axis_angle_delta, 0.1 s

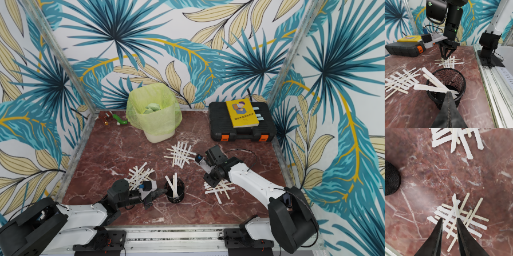R 242 -160 63, 24 21 -95, 74 -67 4, 24. L 165 45 106, 25 -94 -21, -97 -25 -3, 0. Camera -95 -62 877, 62 -2 -79, -2 -100 1

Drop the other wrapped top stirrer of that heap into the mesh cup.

right position: 0.0 -1.1 -0.8; rotation: -0.61 0.61 0.50 9.9; gripper: 2.4
left position: -0.2 0.4 -1.3; rotation: 0.73 0.66 0.16 3.0
